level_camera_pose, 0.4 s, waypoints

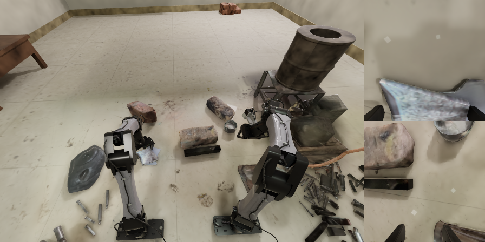R 299 645 457, -28 91 31, 96 26 12, 42. L -244 807 460, 8 99 -13, 80 1 60, 91. Camera 826, -2 75 66, 100 2 0
R575661364472591531596526512042 L439702365508599487580501560091

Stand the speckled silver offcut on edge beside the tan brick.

R575661364472591531596526512041 L439703366510599489579499561092
